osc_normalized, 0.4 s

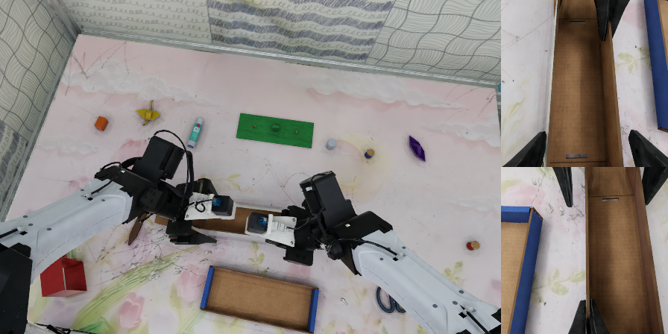R 274 -20 40, -4 60 -80, 100 2 -4, 3. L 295 106 40, -1 -64 -76, -100 -2 3, 82. Camera 150 12 767, 35 4 -94, 15 -99 1

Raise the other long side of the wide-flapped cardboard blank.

[-0.003, 0.001, 0.000, 0.004, -0.006, -0.002, 1.00, -0.001, -0.003, -0.058, 0.006, -0.003, 0.002, -0.86]
